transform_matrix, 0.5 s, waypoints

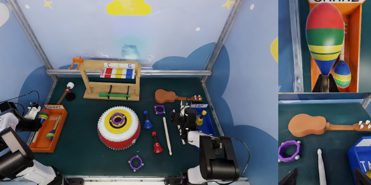R 378 -320 82, 84 -3 -53, -3 -100 1, 95. L 281 487 98, 37 -1 -93, -2 -100 0, 12. Camera -130 -60 893, 64 -1 -77, 0 -100 1
right matrix: 0.534 -0.035 0.845 0.378 -0.014 -0.999 -0.032 -0.320 0.845 0.006 -0.534 0.082; gripper: 0.095
left matrix: 0.928 -0.024 0.371 0.281 -0.021 -1.000 -0.011 0.487 0.371 0.003 -0.928 0.098; gripper: 0.012

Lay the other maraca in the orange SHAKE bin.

right matrix: 0.534 -0.035 0.845 0.378 -0.014 -0.999 -0.032 -0.320 0.846 0.006 -0.534 0.082
left matrix: 0.927 -0.036 0.372 0.296 -0.035 -0.999 -0.009 0.491 0.372 -0.004 -0.928 0.074; gripper: 0.000
